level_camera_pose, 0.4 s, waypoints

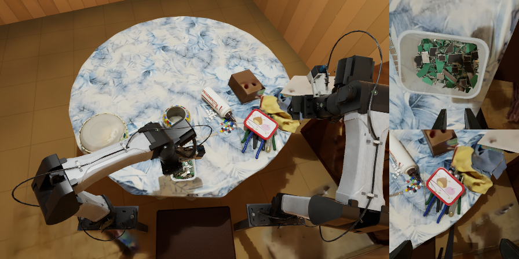R 355 564 368, -4 89 46, 100 2 5, 92. L -51 748 247, 14 99 3, 24 -1 -97, 20. Camera 867, 2 89 46, 100 -2 0
R589641342496589546600502505092 L487687312514599503524499403020

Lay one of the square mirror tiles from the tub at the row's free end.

L488701309499600499521499402020
